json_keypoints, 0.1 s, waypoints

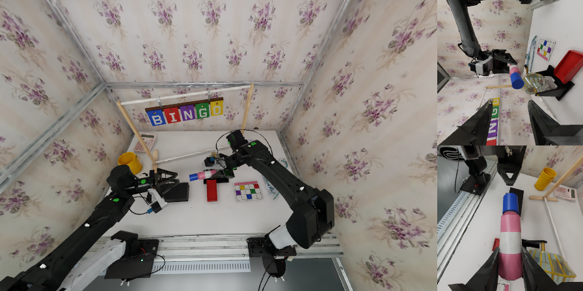R 253 -40 231, -8 75 -66, 96 23 14, 32. L 217 109 256, 25 -96 -8, 1 8 -100, 56. Camera -56 -60 791, 64 -2 -77, -2 -100 1
{"right": {"points": [262.3, -129.6, 310.0, 228.0, -45.7, 227.2, 278.1, -33.9, 234.6]}, "left": {"points": [186.3, 224.7, 264.9, 217.0, 112.1, 217.6, 216.1, 105.8, 293.7]}}

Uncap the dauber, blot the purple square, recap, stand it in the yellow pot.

{"right": {"points": [262.3, -128.8, 310.3, 233.0, -43.6, 228.3, 273.4, -34.1, 234.5]}, "left": {"points": [186.6, 223.6, 261.2, 216.9, 111.5, 213.2, 218.2, 104.9, 288.0]}}
